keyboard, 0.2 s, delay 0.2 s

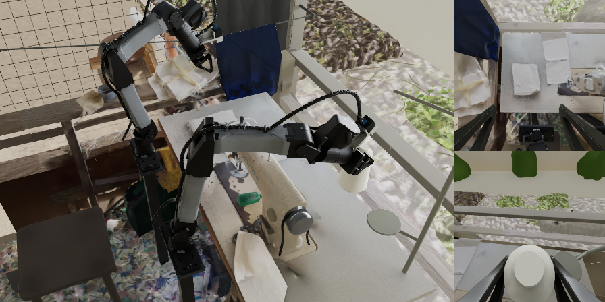R 373 783 867, 77 47 44, 48 3 -88, 61. L -79 772 1351, 46 87 20, 39 1 -92, 93. Camera 1100, 0 66 75, 100 0 0

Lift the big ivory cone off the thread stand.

R> a13 r3 w17 q3 x10 L> d2 f1 s6 e2 l3
